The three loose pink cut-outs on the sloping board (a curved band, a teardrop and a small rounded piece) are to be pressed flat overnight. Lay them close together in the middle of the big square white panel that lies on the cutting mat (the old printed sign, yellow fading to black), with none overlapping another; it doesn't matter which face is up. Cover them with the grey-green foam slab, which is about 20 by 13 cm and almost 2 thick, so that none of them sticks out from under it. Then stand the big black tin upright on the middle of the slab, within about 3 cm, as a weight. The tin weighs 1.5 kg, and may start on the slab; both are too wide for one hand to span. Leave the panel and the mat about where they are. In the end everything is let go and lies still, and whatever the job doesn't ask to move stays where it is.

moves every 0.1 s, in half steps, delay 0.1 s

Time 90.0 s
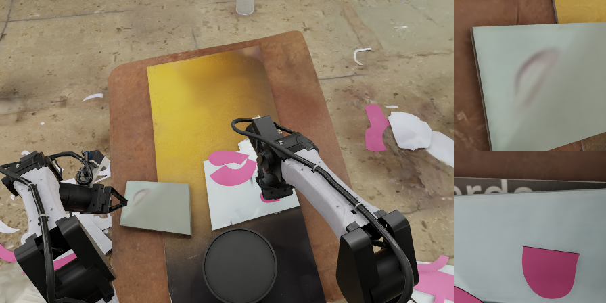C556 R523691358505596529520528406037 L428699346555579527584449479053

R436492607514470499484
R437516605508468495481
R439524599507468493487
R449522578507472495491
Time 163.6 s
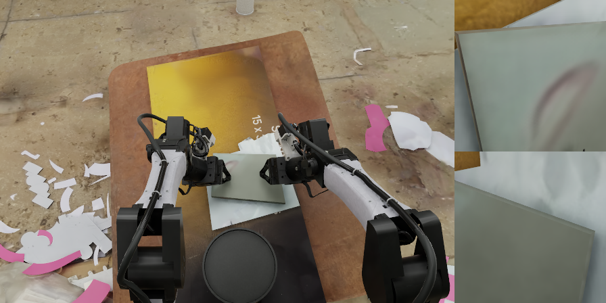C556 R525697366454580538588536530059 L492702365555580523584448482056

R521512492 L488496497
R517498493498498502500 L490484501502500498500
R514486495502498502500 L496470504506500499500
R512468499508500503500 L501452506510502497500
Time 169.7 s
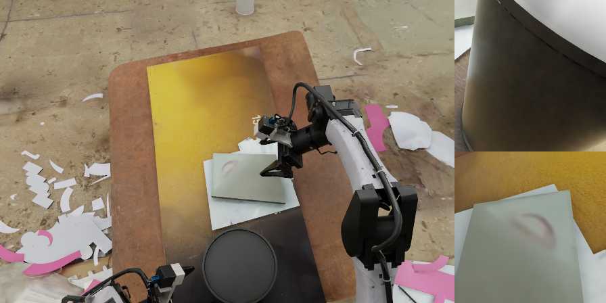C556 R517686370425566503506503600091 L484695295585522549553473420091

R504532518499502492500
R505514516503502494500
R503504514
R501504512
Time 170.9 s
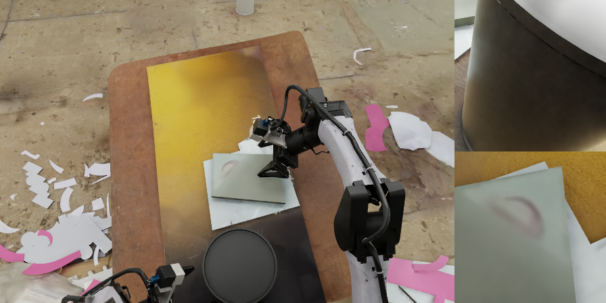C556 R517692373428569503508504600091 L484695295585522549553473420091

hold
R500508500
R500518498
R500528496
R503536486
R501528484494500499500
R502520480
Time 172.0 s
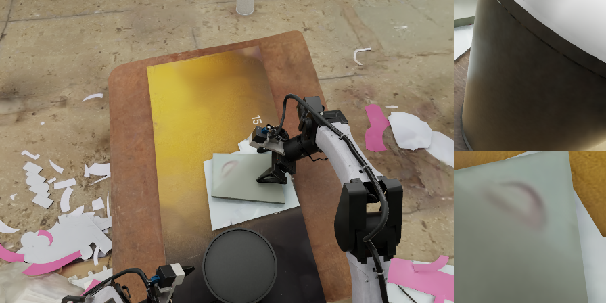C556 R517699373427569503507504600091 L484695295585522549553473420091

R504496472
R504494472
R506494478
R506492482
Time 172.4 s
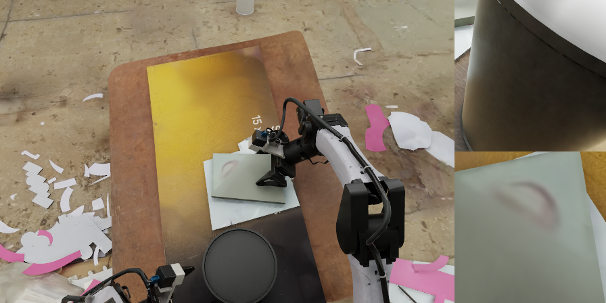C556 R516699371427568502507504600091 L484695295585522549553473420091

R505492484
R505492486
R505492486
R505492486
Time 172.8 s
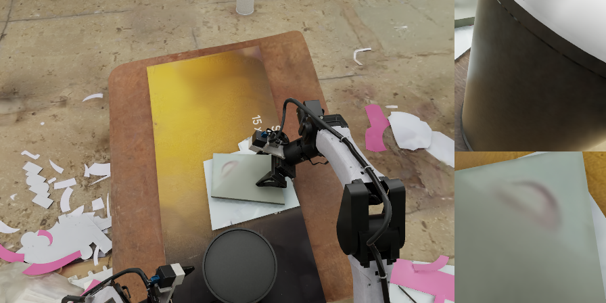C556 R516699370427568502507504600091 L484695295585522549553473420091

R505492490
R505492494
R502492498
R500492500
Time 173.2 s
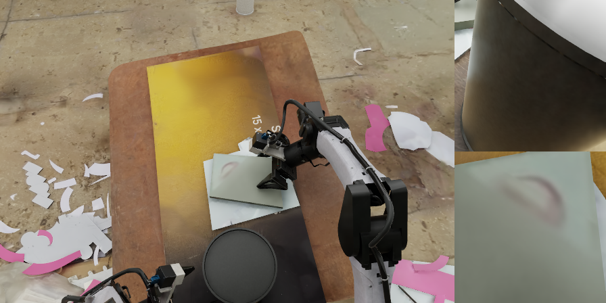C556 R517699369428570502508505600091 L484695295585522549553473420091

R500492500
R498492500
R498492500
R498494500
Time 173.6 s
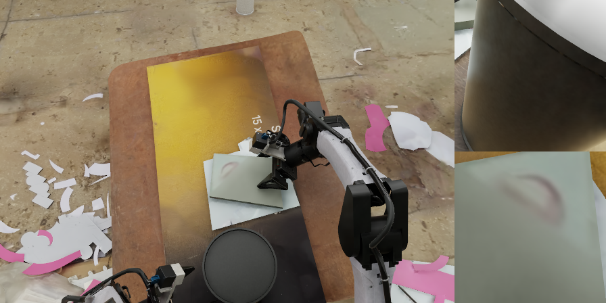C556 R517699369429570503508505600091 L484695295585522549553473420091

R498494500
hold
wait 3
R499492506
R499488512
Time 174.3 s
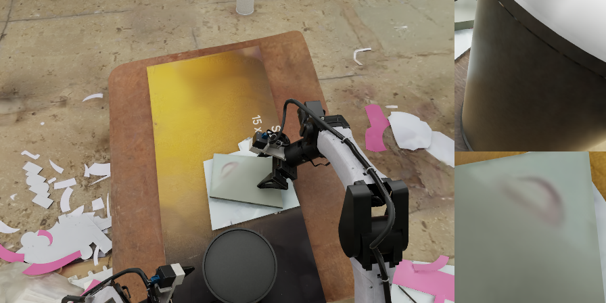C556 R517699369429570502508505600091 L484695295585522549553473420091

R497468514
R495456516
R510452503507502507500
R523448492513506511500
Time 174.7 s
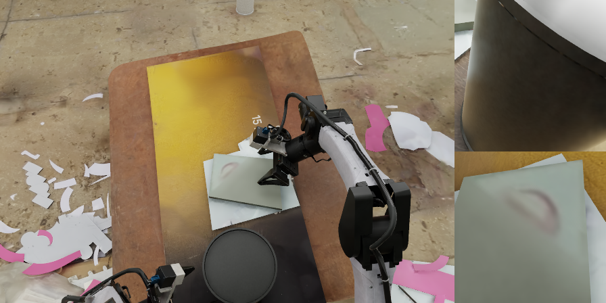C556 R517693369428569502508505600091 L484695295585522549553473420091

R543436468519512518500
R558426455522516522500
R564430435520518524500
R559442425520516526500
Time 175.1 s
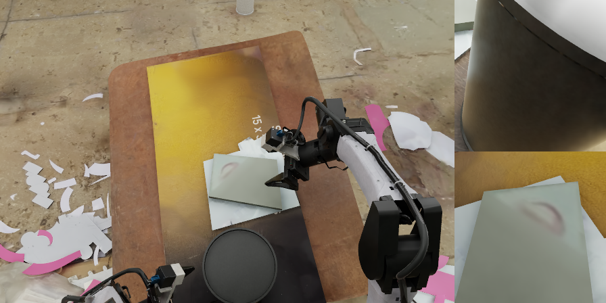C556 R523683362423563514513494599091 L484695295585522549553473420091

R546464410518512524500
R541478403518510524500
R531494396518510524500
R526502392518508524500
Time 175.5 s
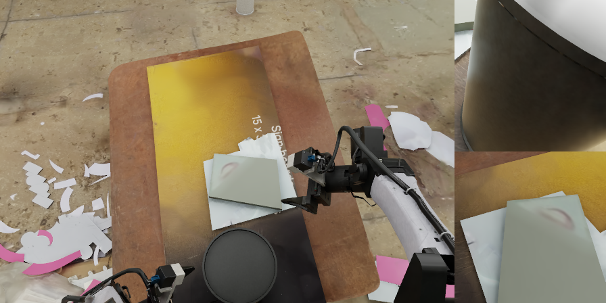C556 R530675346418550528521481596091 L484695295585522549553473420091

R516520385516506522500
R510530384518504522500
R500548384516502520500
R492558381514500519500
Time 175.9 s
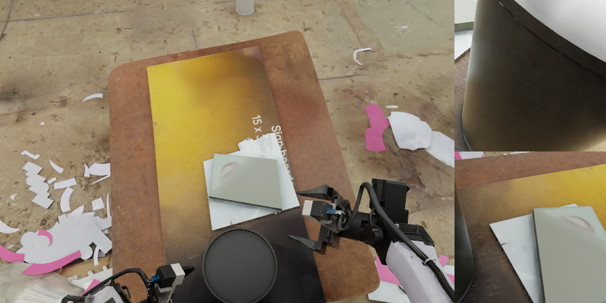C556 R532678323414535538527467590091 L484695295585522549553473420091

R484566390511494517500
R477568402507492515500
R478554432501490510500
R478542454495488508500
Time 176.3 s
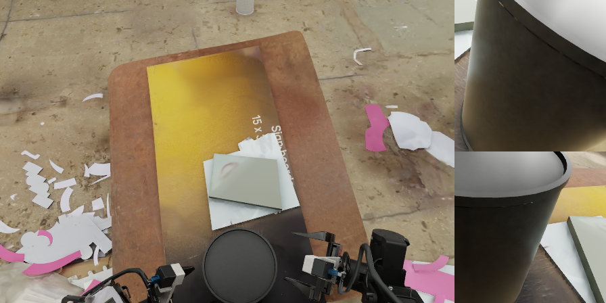C556 R530688307411526538526461588091 L484695295585522549553473420091

R486524481493492505500
R493516489494496503500
R496512496492498501500
R498510498494500501500
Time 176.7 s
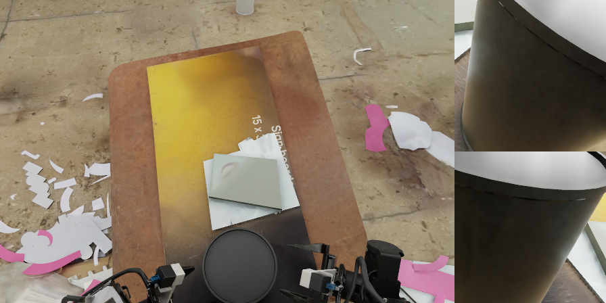C556 R528690304409524535524461589091 L484695295585522549553473420091

R498510498494500501500
R500510500494500501500
R500510500494500501500
R500506500
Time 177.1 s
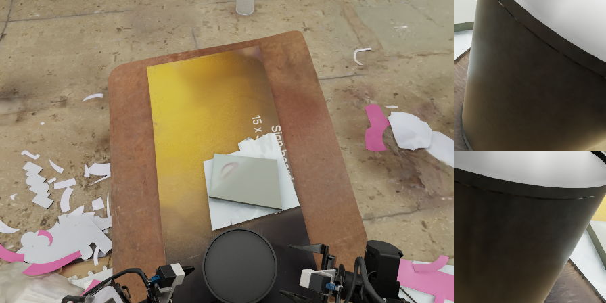C556 R527691303409524534524462590091 L484695295585522549553473420091

hold
hold
hold
R484506499505496488500 L512496501502510502500
R468510499510490477500 L522494504504520504500
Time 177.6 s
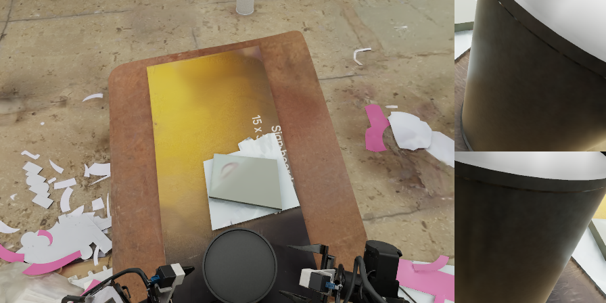C556 R526691303409525532522463590091 L485695295585522547552474419091

R466510503515492471500 L528492506506524505500
R473506512519496468500 L528492506506524505500
R483494515518500477500 L522492502504516502500
R489484515517500487500 L514490499504510500500
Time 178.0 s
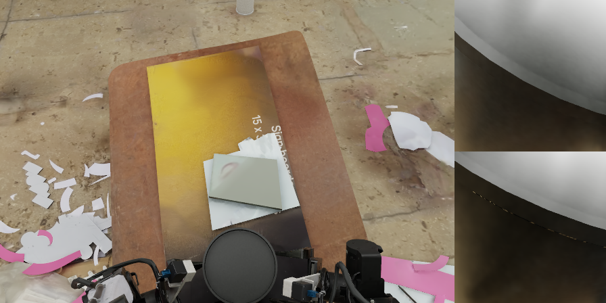C556 R520694300410534527510457590091 L489694296590524537542479412091

R488476503514494497500 L510484501506504499500
R482470494512488503500 L510480501510504499500
R481464488513484507500 L512474499512504499500
R477458484515482509500 L514472499514502499500
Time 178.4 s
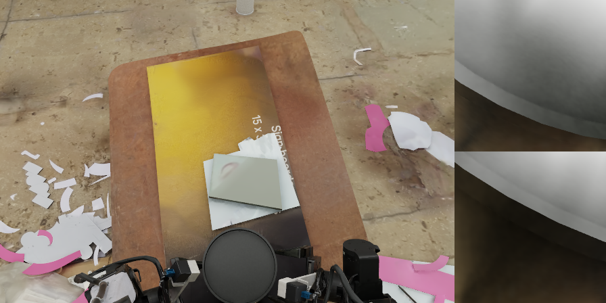C556 R520694301412537529510453588091 L490693296590526534539483410092

R475454484517480510500 L512470499516502499500
R477452482517480512500 L512468499514500497500
R477452482517480512500 L512468499512500495500
R478450480517480512500 L512468497514500495500
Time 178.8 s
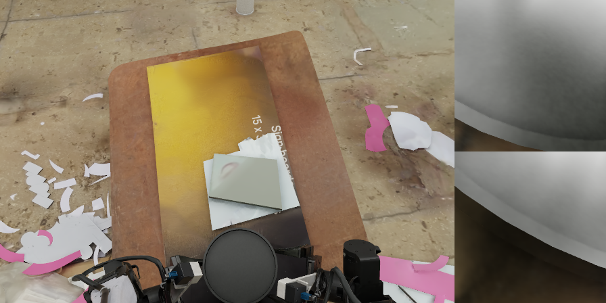C556 R520692301412536531510449586091 L490691296589528535539492408092

R478454480515480511500 L512472499511500491500
R478460480513478511500 L512476499507500489500
R478464480511478511500 L512478499505500488500
R478464480509478511500 L512478499505500488500
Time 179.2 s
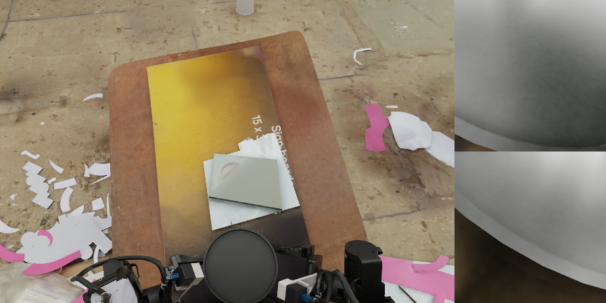C556 R520691301412535532510448585091 L490690296589529535539494408092

R478464480509478511500 L512478499505500488500
R478464480511478511500 L512478499505500488500
R478464480509478511500 L512478499505500488500
R478464480509478511500 L512478499505500488500
R471460469501472514500 L515478493490500477500
R464456457492466519500 L517478489473500465500
R460450452496462522500 L519478492479500468500
R456442448502458524500 L522478496492500473500
R456438448508456527500 L522472500500498478500
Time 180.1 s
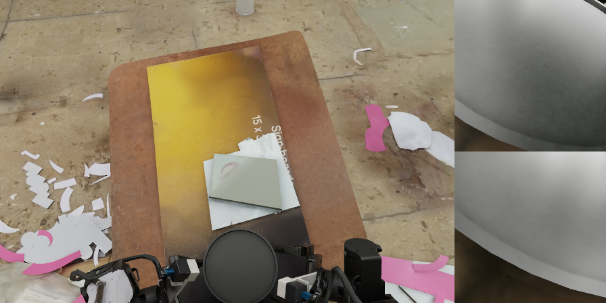C556 R520690301412537531510451587091 L490689295591526533537483409092

R456432448511456529500 L522466502502496476500
R456428448513454529500 L522464504504494474500
R456426448513452529500 L521460508504494474500
R456426448513454529500 L521460508504494474500
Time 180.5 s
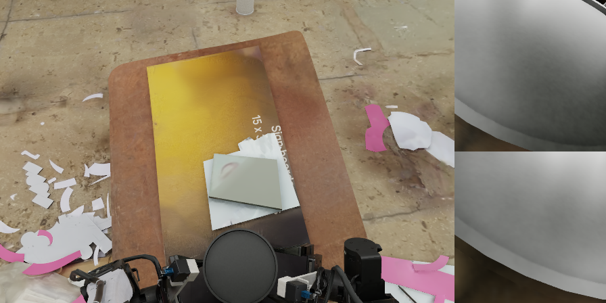C556 R520690301412537530510452587091 L490689295591525533537483409092

R456426448515454529500 L521460508504494474500
R456430448513454529500 L522460506504494474500
R456428448513454529500 L521460508504494474500
R456430448513454529500 L522460506504494474500
R456430448513454529500 L521460508504494474500
R456430448513454529500 L521460508504494474500
R456430448513454529500 L522460506504494474500
R451424437513448533500 L526460504504496472500
R446420427513442535500 L530458503504498472500
R445414419515436539500 L532456501505498470500
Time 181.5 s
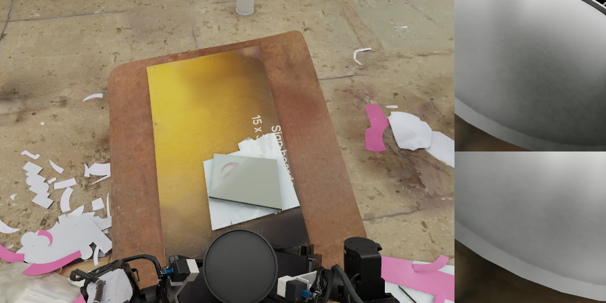C556 R520690301412537530510452587092 L490689295591525532537483409092

R441408413514432541500 L536454499507498470500
R442400411516432542500 L534446499507498470500
R442392411516432542500 L534438499507498470500
R440378408518432542500 L532426501508496473500
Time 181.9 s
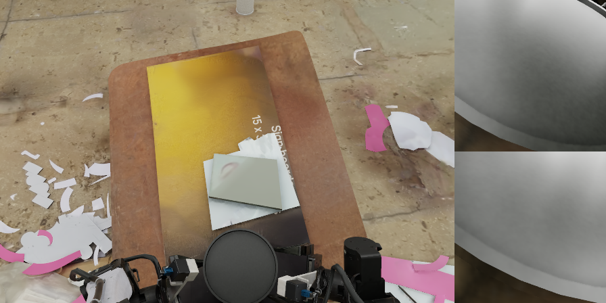C556 R520690301412537530510453588092 L490689295592525532537482409092

R440364410520430544500 L532418503510496473500
R437352412522430544500 L530406507512496473500
R435340416526428546500 L529404513514494473500
R435346416530428549500 L527422514516494475500
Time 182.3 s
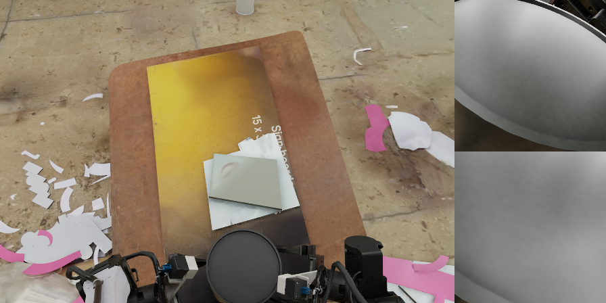C556 R520688300414541529511458590092 L490683294592524530535480409092

R433352416532426551500 L527436512514494475500
R433358412531426553500 L527446510508494473500
R435360412532426551500 L527450510508494473500
R435360412532426551500 L527450510508494473500
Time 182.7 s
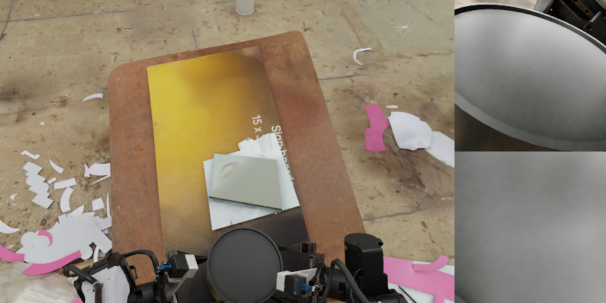C556 R520687301414542529511459591092 L490681294592524531535483408092

R435360412533426553500 L527450510508494473500
R433358412533424553500 L525450510508494473500
R435360412533424553500 L525450510508494473500
R435360412533424553500 L525452510506494474500
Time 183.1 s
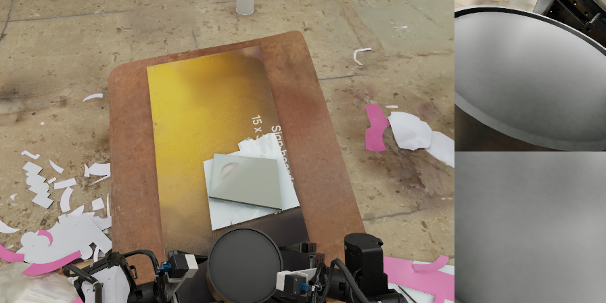C556 R520687301415543530511459591092 L491680294592524531535483408092

R433358412533424553500 L525456510506494474500
R433358412533424553500 L525456510506494474500
R432340408537420557500 L535476485494504481500
R428322405541416562500 L546496462483516488500
R430332404534414565500 L545494466483514488500
R434342402528412569500 L545492470481512488500
R434350404528414571500 L544490474485516491500
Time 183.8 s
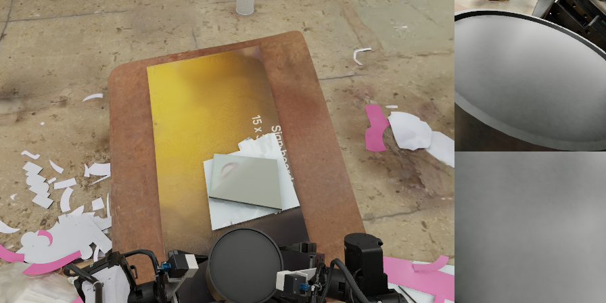C556 R520687301415543530512459591092 L491680295592524531535483408092

R436358404528414573500 L544490478487518493500
R434364408536414573500 L543492486490522495500
R433370412544414572500 L543496490494524495500
R428362431556410571500 L544496506495522488500
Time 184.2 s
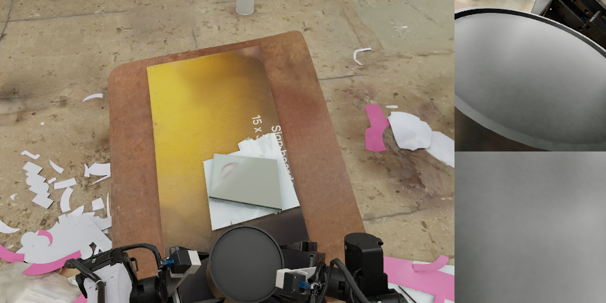C556 R521687302416544532513460591092 L491680296592527528533485407092

R424356451568406570500 L544494522494516475500
R422360455568402568500 L545504514491510469500
R500500500500500500500 L500500500500500500500
R500500500500500500500 L500500500500500500500
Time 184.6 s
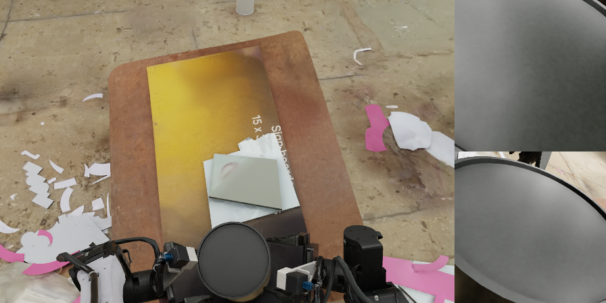C556 R517681302409533526508453588092 L486684298589537526533487407092

R493488511512494505500 L499504508
R492490501505492507500 L491504507
R496494500 L496502504
R498496500 L496502504496496496500
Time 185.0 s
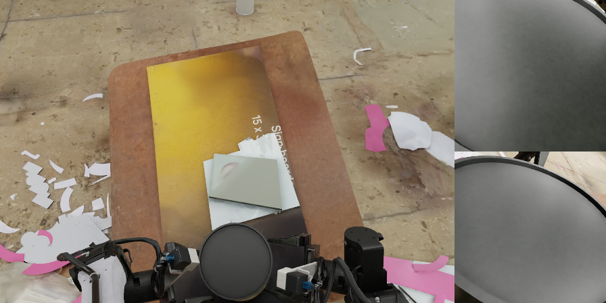C556 R517681303409532527509452587092 L487684298589538526532489406092

R498496500 L496500504
R498496500 L496500504
R498496500 L496500502
R498496500 L498498502
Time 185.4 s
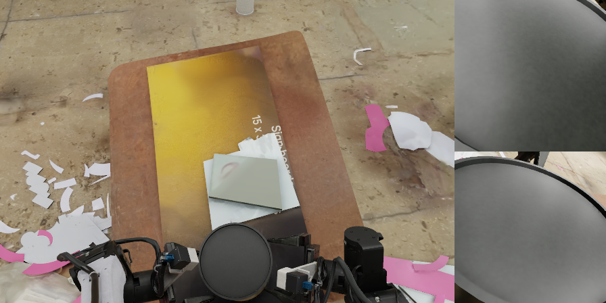C556 R517680303409532527509452587092 L486685298589537526532488406092

R498496500
R498496500
R498496500
R506496499 L498498500
R514496495 L496500500
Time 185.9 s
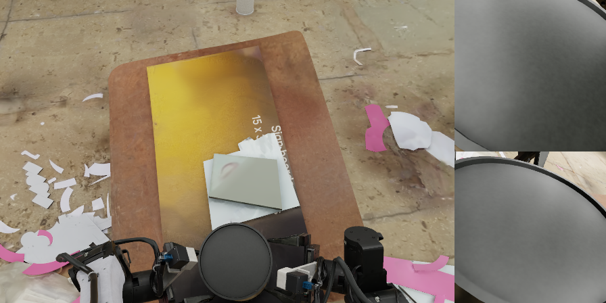C556 R517681303409532527509452587092 L486685298589537527533487407092

R520494496 L494500499
R520490496508496501500 L496500500
R515494507520494500500 L498508500498500496500
R508500519528492498500 L500514500493496489500
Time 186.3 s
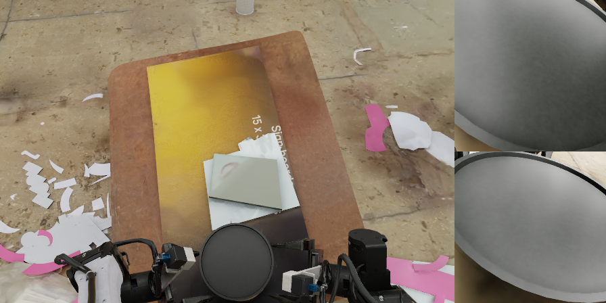C556 R519683300409533525508454589092 L485685298589536527534485407092

R504514524533490495500 L502524498486494481500
R504530522533490493500 L507528495482492474500
R506538519531490493500 L509530491480490474500
R507540517529490494500 L509526491484490475500
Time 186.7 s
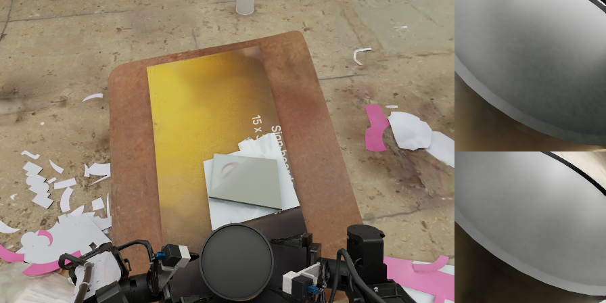C556 R519687304408531524502442582092 L485689298592527527535471411092

R507528515524492496500 L509520493490492481500
R507522511520494496500 L507516495493496485500
R505510507514498497500 L507508495499498494500
R505504507510500497500 L505506494
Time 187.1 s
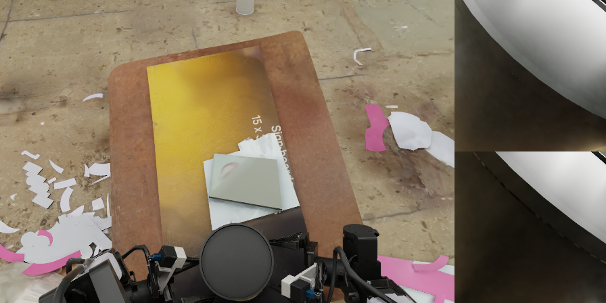C556 R519691306407530523498435576092 L486692298593521529535463414092

R506500505 L505504494
R506500505 L505504492
R506500505 L505506492
R506500505 L505506492
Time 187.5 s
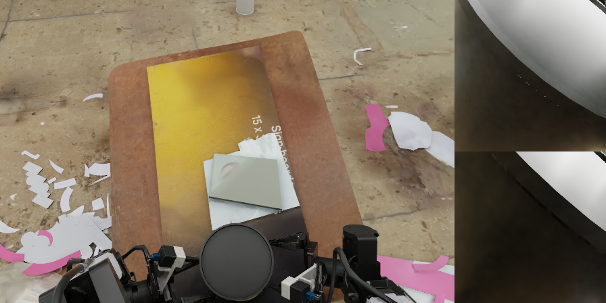C556 R519691306407530523497433575092 L486692298593520530536462415092

R506500505 L503504494
R504500504 L503504494
L502502496
hold
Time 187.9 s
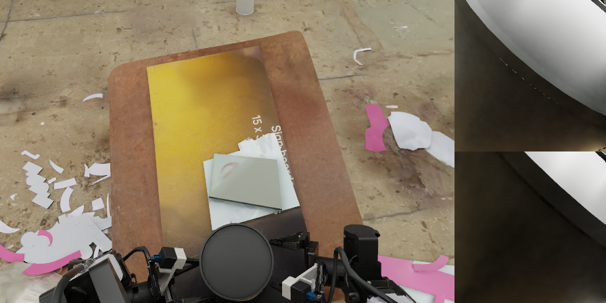C556 R520691306408530524497433574092 L487692297593520530536462415092

hold
hold
R500504500496502500500 L508500499504504502500
R496510500492506497500 L518496500504506502500
R492510499492504497500 L520494500
